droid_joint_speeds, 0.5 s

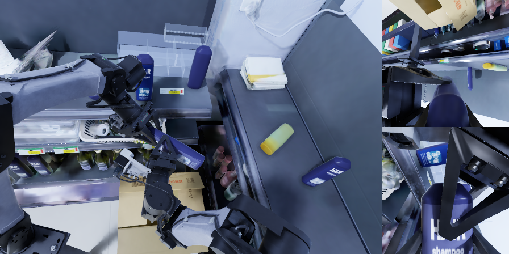R joints 67 115 45 73 57 -83, 295 40 159, 98 18 1, 2 -16 99, 56. L joints -20 106 85 -59 52 -106, 306 62 164, -17 -76 -62, 98 -17 -6, 34. Camera -1 2 698, 58 -4 -82, 21 -96 20

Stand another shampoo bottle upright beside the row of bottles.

[0.00, 0.00, 0.00, 0.00, 0.00, 0.01, 0.84, 0.00, 0.00, 0.00, 0.00, -0.01, 0.00, 0.32]
